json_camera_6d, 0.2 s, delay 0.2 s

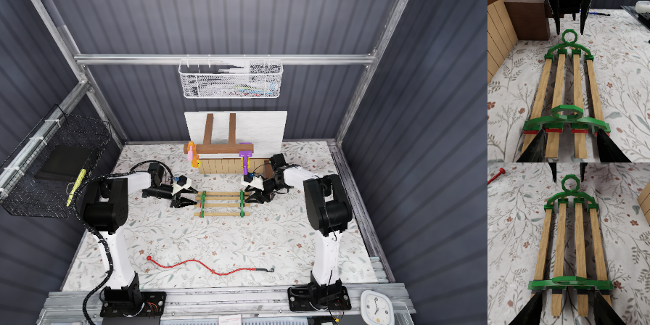R 15 138 947, -81 40 43, -1 -74 67, 47. L -205 145 949, 91 25 33, 3 76 -65, 47. Camera 891, 0 -64 -77
{"right": {"position": [0.015, 0.138, 0.947], "rotation": [-0.591, -0.533, -0.606, -0.015, -0.744, 0.668], "gripper": 0.047}, "left": {"position": [-0.205, 0.145, 0.949], "rotation": [0.414, -0.601, -0.684, 0.027, 0.759, -0.650], "gripper": 0.047}}

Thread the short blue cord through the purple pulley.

{"right": {"position": [0.014, 0.126, 0.933], "rotation": [-0.576, -0.515, -0.635, -0.016, -0.770, 0.638], "gripper": 0.047}, "left": {"position": [-0.206, 0.141, 0.947], "rotation": [0.407, -0.603, -0.686, 0.029, 0.759, -0.651], "gripper": 0.047}}
